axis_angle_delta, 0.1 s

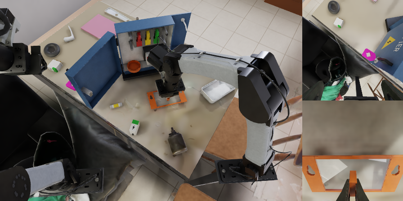R 306 -52 35, 4 1 -100, 19 -98 -1, 10. L 266 359 304, 46 2 -89, 2 -100 -1, 92. Camera -60 53 693, 46 -5 -88, -6 -100 2

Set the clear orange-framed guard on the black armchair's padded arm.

right position: -0.3 -0.3 -1.5; rotation: -0.15 0.99 0.00 2.5; gripper: 0.0
left rotation: 0.10 -0.99 -0.01 0.1
